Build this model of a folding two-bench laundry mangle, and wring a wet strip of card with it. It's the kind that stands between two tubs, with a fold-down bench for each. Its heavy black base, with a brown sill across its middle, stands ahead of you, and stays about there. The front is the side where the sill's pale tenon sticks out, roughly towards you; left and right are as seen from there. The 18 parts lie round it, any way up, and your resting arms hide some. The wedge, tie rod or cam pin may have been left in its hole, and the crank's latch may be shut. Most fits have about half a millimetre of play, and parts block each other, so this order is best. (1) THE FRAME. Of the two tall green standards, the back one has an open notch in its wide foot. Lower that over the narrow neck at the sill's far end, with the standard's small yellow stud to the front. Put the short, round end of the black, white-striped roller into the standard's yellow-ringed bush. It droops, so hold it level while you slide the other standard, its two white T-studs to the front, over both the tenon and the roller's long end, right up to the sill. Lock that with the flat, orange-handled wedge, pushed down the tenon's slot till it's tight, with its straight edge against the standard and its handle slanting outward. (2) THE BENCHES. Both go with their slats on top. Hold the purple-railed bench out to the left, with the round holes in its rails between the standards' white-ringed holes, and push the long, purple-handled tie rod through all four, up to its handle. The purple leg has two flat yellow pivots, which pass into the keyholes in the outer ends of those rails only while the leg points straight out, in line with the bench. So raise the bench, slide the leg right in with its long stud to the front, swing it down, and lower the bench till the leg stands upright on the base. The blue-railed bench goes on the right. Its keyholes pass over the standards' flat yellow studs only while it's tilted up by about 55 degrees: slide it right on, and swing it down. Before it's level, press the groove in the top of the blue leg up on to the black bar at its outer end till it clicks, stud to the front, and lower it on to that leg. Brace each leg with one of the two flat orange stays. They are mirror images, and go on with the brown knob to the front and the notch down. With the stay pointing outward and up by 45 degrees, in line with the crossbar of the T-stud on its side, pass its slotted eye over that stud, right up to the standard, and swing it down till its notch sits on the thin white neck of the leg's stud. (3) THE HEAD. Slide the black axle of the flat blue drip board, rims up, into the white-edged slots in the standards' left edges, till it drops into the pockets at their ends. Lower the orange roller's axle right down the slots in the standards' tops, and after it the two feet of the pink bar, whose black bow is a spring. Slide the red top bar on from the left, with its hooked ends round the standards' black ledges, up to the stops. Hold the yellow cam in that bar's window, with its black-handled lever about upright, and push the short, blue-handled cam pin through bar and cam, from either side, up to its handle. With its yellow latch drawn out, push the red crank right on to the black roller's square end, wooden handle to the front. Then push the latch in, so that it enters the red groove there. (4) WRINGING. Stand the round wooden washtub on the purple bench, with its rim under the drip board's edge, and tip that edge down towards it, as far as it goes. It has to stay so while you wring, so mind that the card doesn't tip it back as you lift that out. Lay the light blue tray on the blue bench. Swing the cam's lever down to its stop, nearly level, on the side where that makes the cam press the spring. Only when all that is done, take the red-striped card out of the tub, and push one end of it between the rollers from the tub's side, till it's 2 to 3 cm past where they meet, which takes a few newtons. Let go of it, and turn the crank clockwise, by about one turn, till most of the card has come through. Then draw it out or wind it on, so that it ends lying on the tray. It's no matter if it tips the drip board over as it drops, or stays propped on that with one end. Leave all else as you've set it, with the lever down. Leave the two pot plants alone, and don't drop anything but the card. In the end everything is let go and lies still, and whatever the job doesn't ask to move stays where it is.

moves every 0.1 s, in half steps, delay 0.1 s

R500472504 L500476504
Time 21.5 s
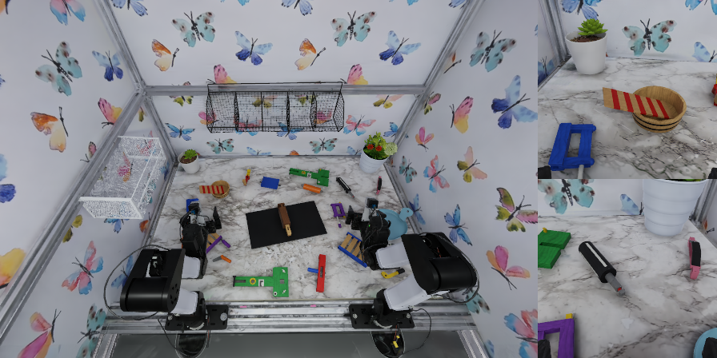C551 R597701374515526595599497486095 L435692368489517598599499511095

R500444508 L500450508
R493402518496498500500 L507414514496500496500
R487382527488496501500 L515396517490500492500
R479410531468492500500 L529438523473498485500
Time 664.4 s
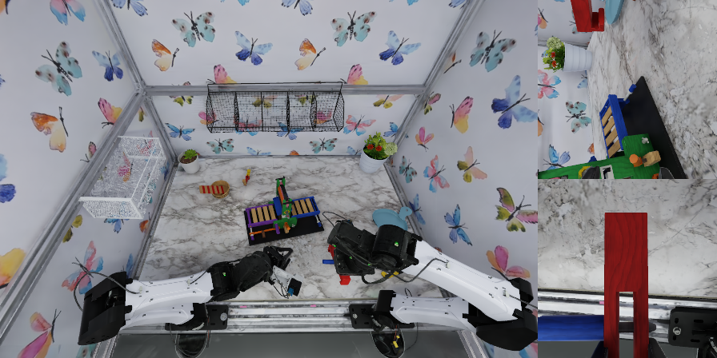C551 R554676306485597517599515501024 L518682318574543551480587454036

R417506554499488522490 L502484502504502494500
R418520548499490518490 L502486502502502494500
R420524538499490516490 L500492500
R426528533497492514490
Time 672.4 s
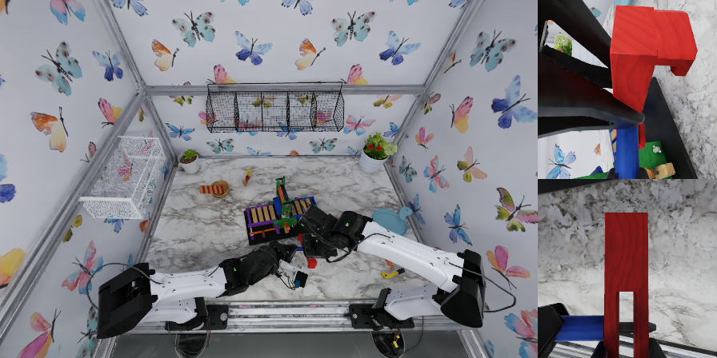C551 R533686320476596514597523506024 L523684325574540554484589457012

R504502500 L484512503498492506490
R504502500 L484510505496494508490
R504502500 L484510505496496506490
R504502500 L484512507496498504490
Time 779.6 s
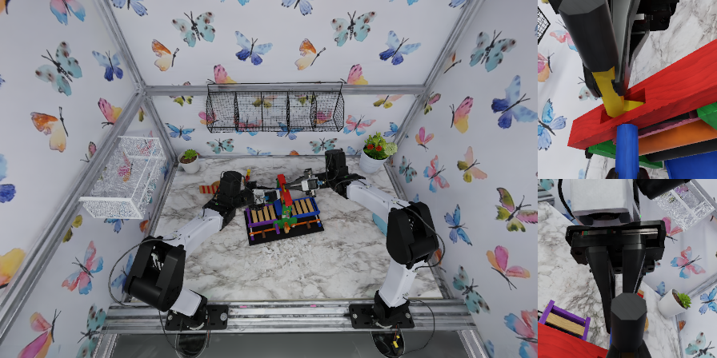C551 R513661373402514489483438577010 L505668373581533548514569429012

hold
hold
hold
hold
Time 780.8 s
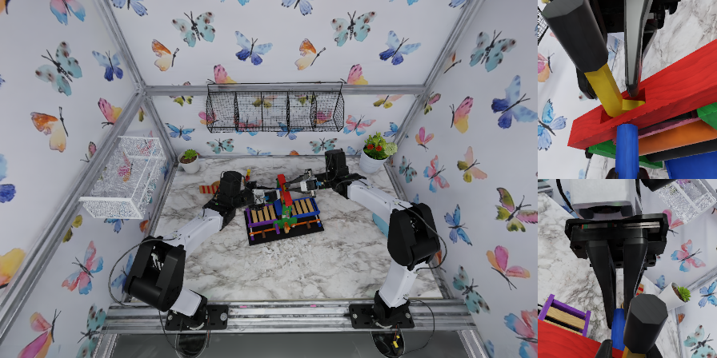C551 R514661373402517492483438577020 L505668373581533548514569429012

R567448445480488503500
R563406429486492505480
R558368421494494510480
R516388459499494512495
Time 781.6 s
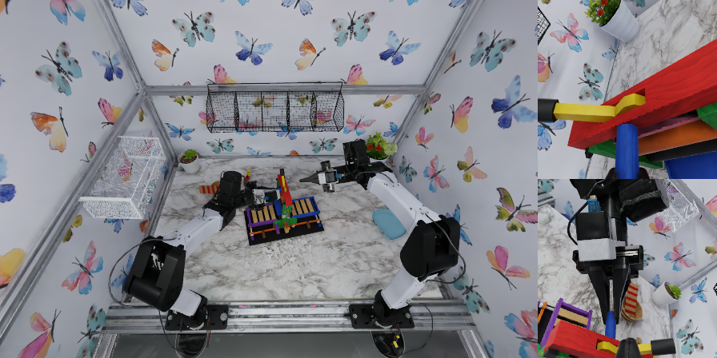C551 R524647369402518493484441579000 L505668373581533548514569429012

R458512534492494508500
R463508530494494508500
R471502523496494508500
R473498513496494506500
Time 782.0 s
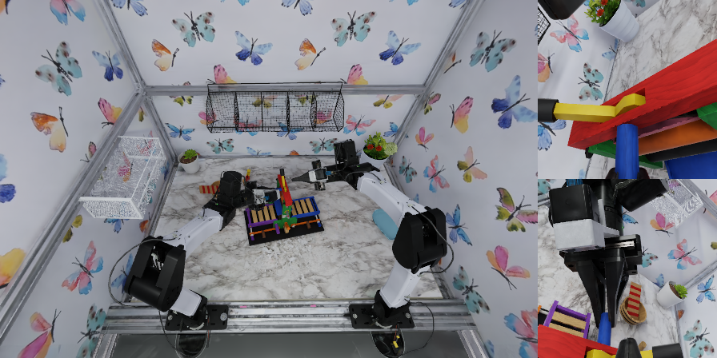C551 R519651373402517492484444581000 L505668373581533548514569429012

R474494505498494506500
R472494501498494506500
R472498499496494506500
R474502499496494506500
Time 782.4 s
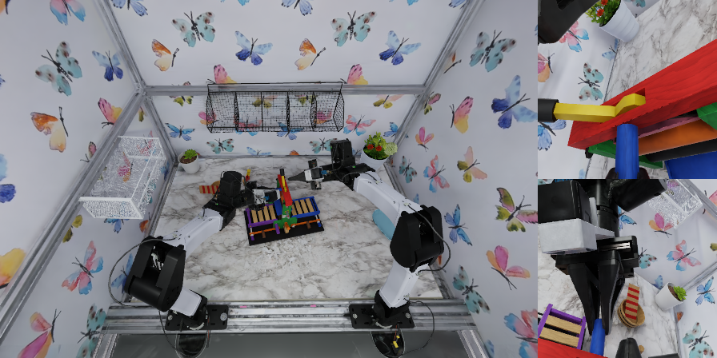C551 R516651374402517492484443581000 L505668373581533548514569429012

R476508499494494504500
R480512497492494504500
R484512497492494504500
R488512499492494504500
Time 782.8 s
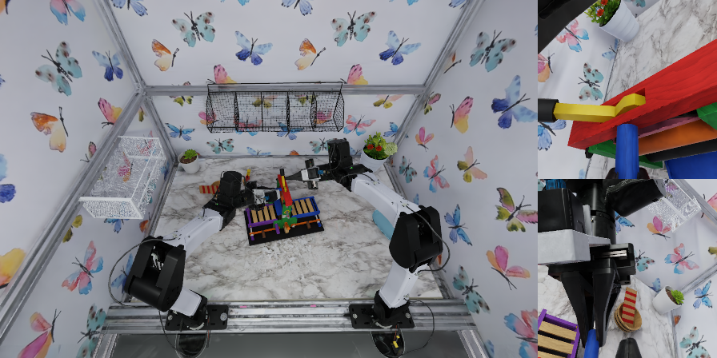C551 R513650373402516492484442580000 L505668373581533548514569429012

R492512500492494504500
R492512498492494504500
R492512498492494504500
R492512498492494502500
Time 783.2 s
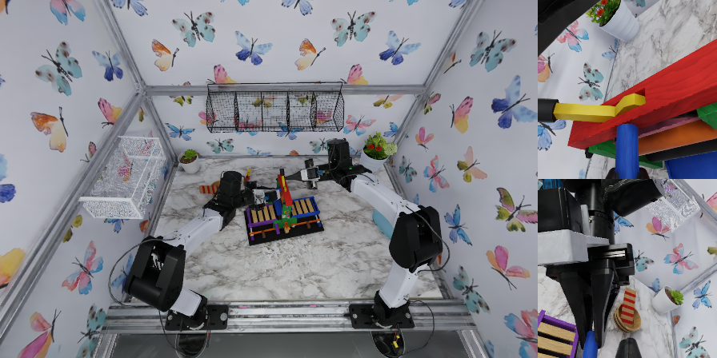C551 R513650374402516493485442580000 L505668373581533548514569429012

R494510496492494502500
R496504494494494502500
R498496494498494504500
R498492494500494504500
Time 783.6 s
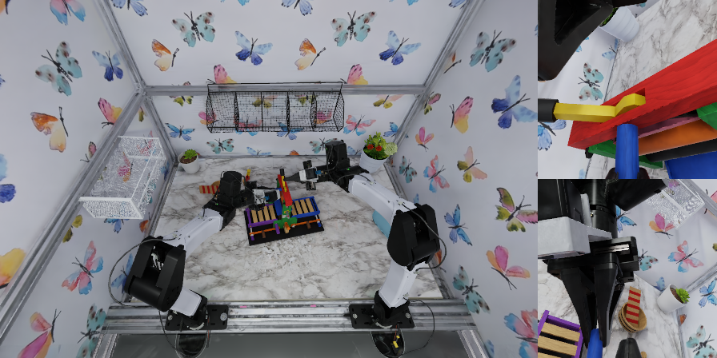C551 R512653374402516491484445582000 L505668373581533548514569429012

R498494496
R500496498
R500496500
R500496502
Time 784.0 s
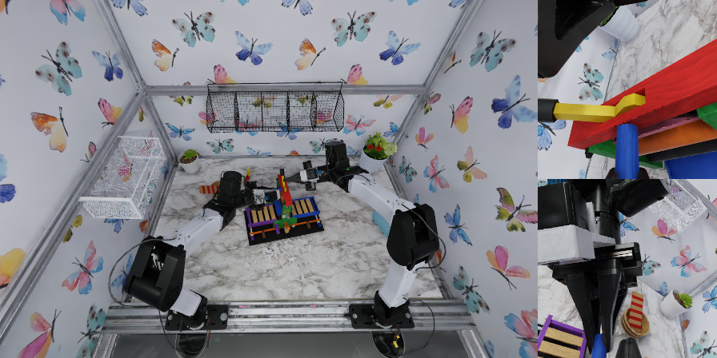C551 R512652373402514489483445582000 L505668373581533548514569429012

R500496502
R500496502
R500496502
R500496502
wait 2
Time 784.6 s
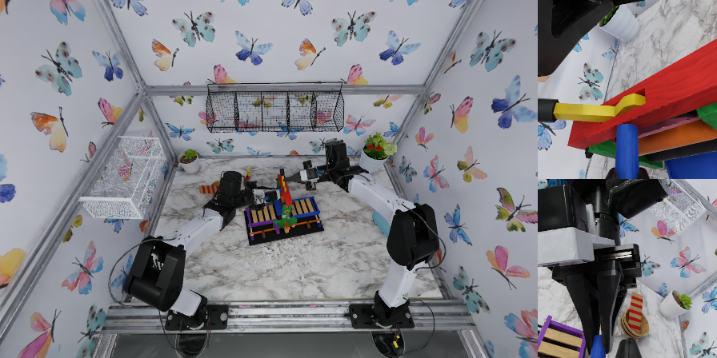C551 R512652373402514489483445582000 L505668373581533548514569429012

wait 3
R500498506490504498500
R501494512480506495500
R501490516470508493500
R503494518464508490500
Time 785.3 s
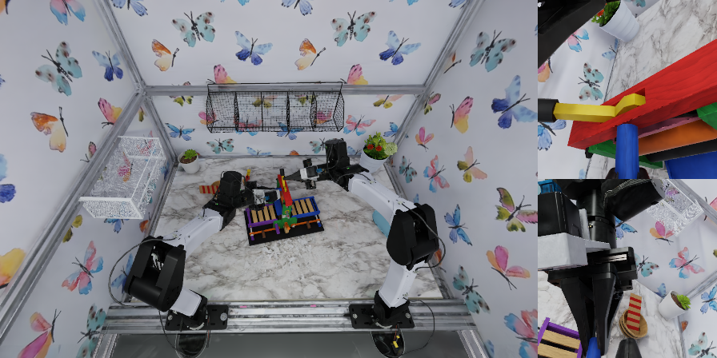C551 R512651374402514489483446582000 L505668373581533548514569429012

R501482528454512490500
R498470538446516489500
R498466546444518489500
R498470546442520491500
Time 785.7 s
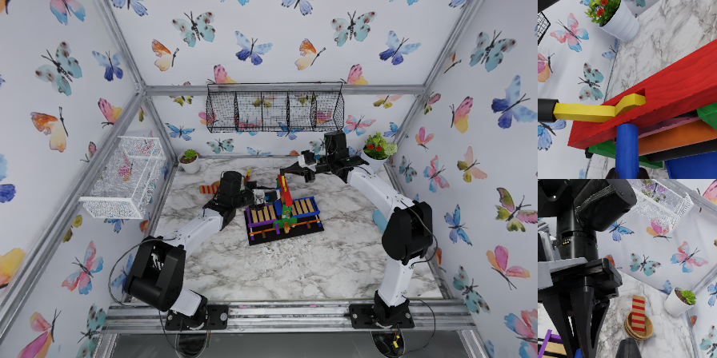C551 R510644378402514490485460590000 L505668373581533548514569429012

R498496548440520491500
R500520550440520491500
R499548554440520491500
R501564554442520491500
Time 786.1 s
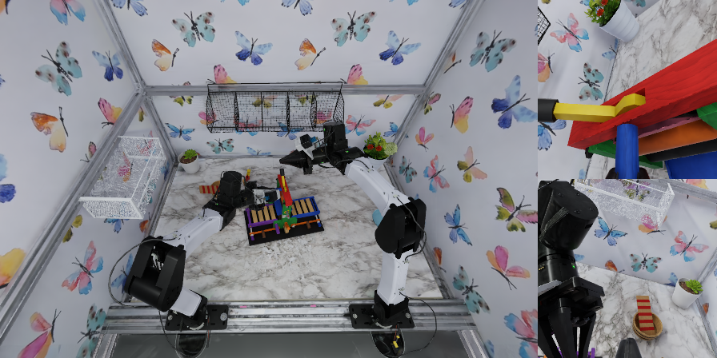C551 R509641384401514492490482598000 L505668373581533548514569429012

R506550542458518492500
R506546536466516494500
R506540532474514495500
R507544530476514495500
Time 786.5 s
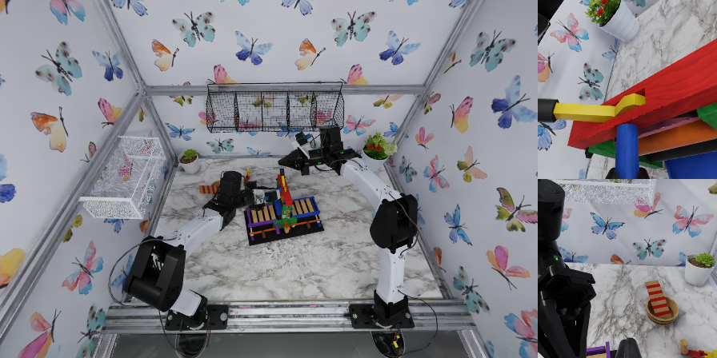C551 R508648388401515495495502600000 L505668373581533548514569429012

R507552524480512495500
R507552518484510495500
R507546512490508496500
R506538510494506496500
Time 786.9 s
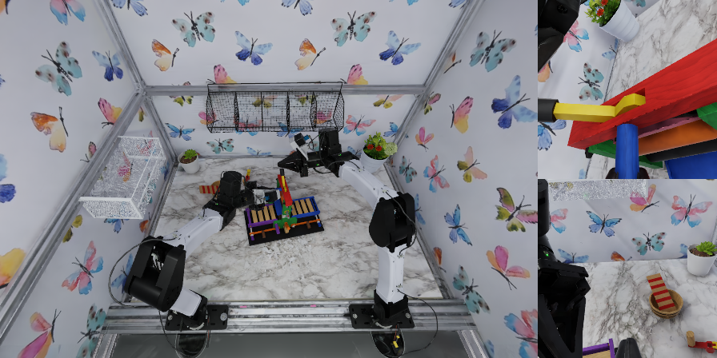C551 R508652390401516496497509600000 L505668373581533548514569429012

R506540508492506496500
R506546506490506496500
R506550504488506495500
R506546502486506493500
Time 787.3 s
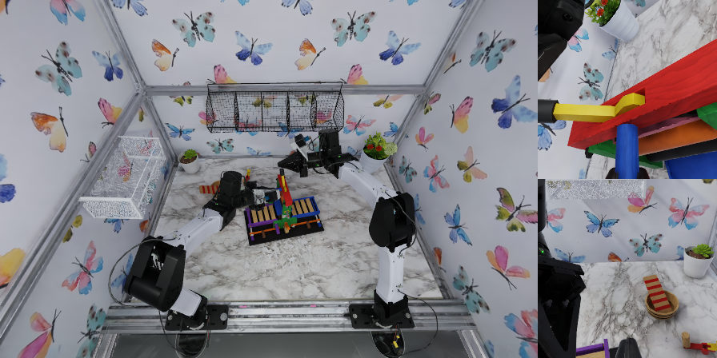C551 R508653391401515497498507600000 L505668373581533548514569429012

R506538500486506493500
R504524502492506496500
R504522502492504496500
R504520504494504496500
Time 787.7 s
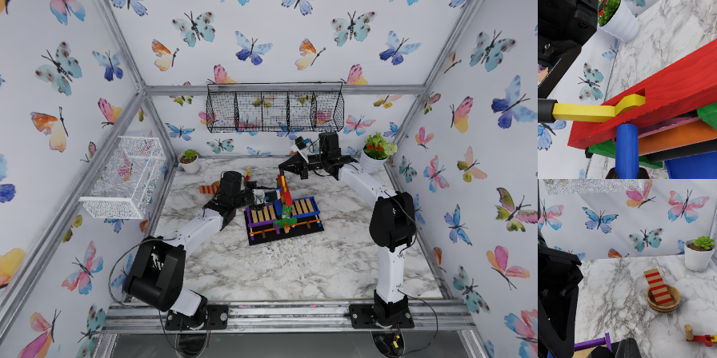C551 R509656391401516497499510600000 L505668373581533549514569429012

R504516504494504496500
R504516504494504496500
R504514502494504498500
R502512500
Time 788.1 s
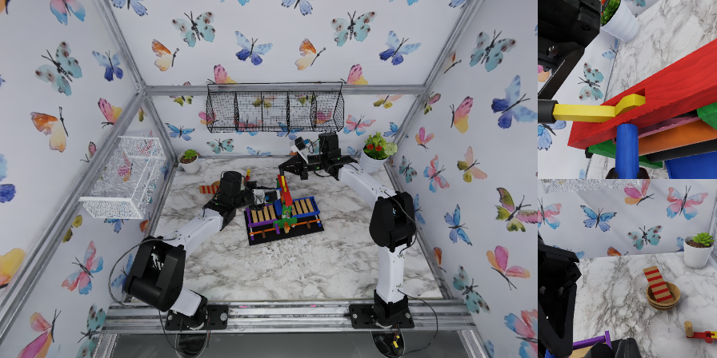C551 R509657391401517498500511599000 L505668373581533549514569429012

R500506500
R500492502
R500488502
R500488502
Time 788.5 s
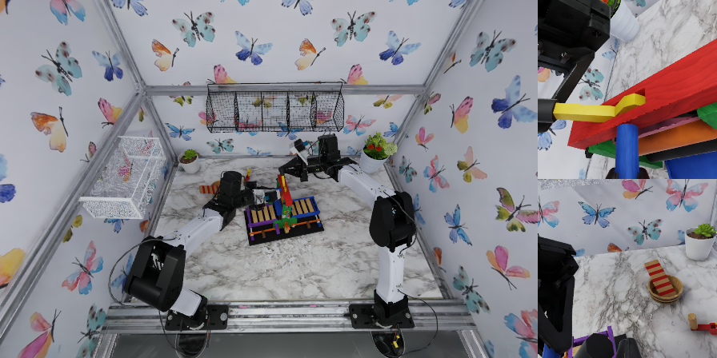C551 R509660391402518498501515599000 L505668373581533549514569429012

R500490500
R500490500
R500492500
R500492500
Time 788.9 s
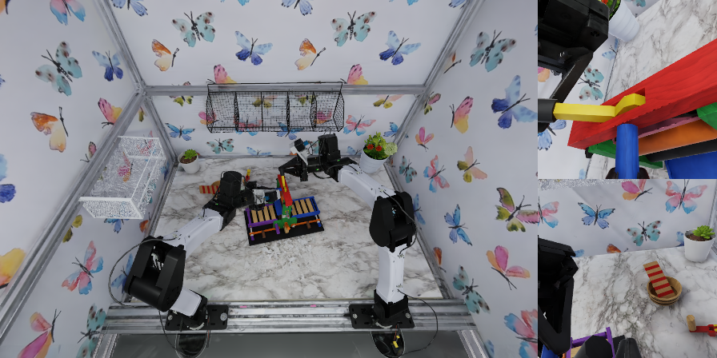C551 R509660391402518499501514599000 L505668373581533549514569429012

R500492498
R500492498
R500494498
R500494500
R500494498
R500494498
R500494500
R500494500
R503486486
R503480472
R506474460
R508474454
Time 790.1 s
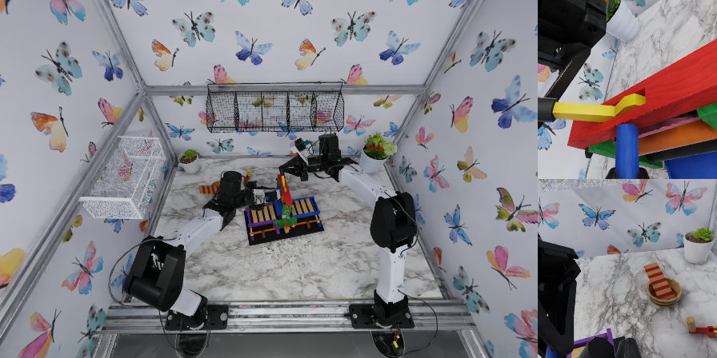C551 R510658390402517499501513599000 L505668373581533549514569429012

R506482456506496500500
R504494460508494498500
R499504470510492498500
R499512474510492498500
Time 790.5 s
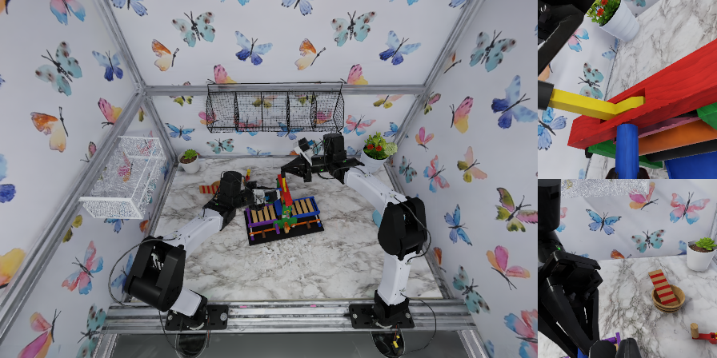C551 R511652385401516499500508600000 L505668373581533549514569429012

R499514476510492498500
R499512474512492499500
R499508474514490499500
R499506472514490499500
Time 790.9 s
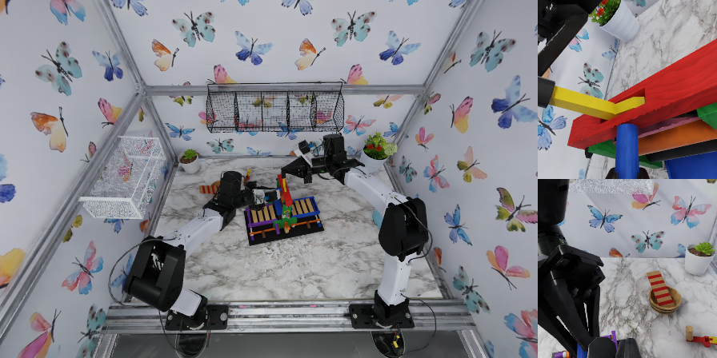C551 R511653384401517498499501600000 L505668373581533549514569429012

R499506472514490499500
R499504472514490501500
R501504472514490501500
R501506470512490501500
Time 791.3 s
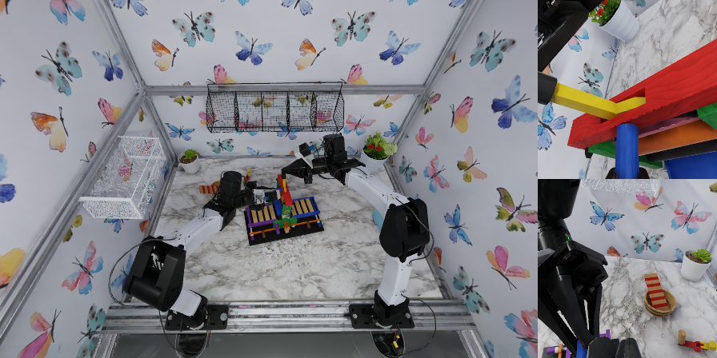C551 R511652383402517498496492600000 L505668373581533549514569429012

R499508472512490501500
R499510472512490501500
R499510470512488501500
R499510470512488501500
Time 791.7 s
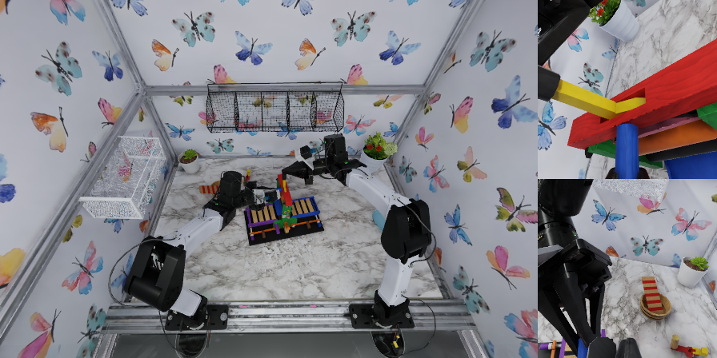C551 R511651382401517497494484598000 L505668373581533549514569429012

R499508470512488501500
R499508470512490501500
R501510470512490501500
R501510470512490501500
